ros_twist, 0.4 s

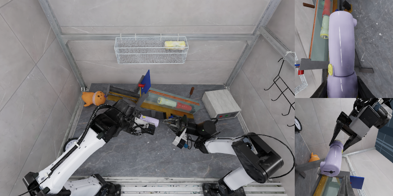R 250 -14 275, 15 96 24, 11 -26 96, 0. L 265 117 283, 59 -34 -73, -68 28 -68, 44. Camera -114 72 896, 63 0 -77, -1 -100 0

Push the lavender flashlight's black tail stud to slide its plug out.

right_twist: {linear: {x: 0.000, y: 0.000, z: 0.000}, angular: {x: 0.00, y: 0.00, z: 0.00}}
right_gripper: {position: 0.000}
left_twist: {linear: {x: 0.001, y: -0.002, z: -0.005}, angular: {x: 0.01, y: 0.01, z: 0.00}}
left_gripper: {position: 0.000}
